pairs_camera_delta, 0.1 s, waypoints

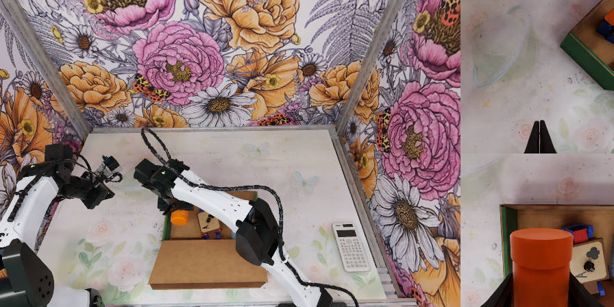R -158 160 854, -1 38 92, 100 -2 2, 53. L -373 127 834, 36 29 89, 72 52 -46, 0. Camera 897, 0 -63 -77

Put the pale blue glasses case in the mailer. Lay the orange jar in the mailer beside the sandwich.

R: position x=-6 y=+1 z=+2 rotation rx=+1.0 ry=+1.6 rz=+0.0 grip=-11 | L: position x=-1 y=+0 z=+0 rotation rx=+0.1 ry=-0.1 rz=+0.4
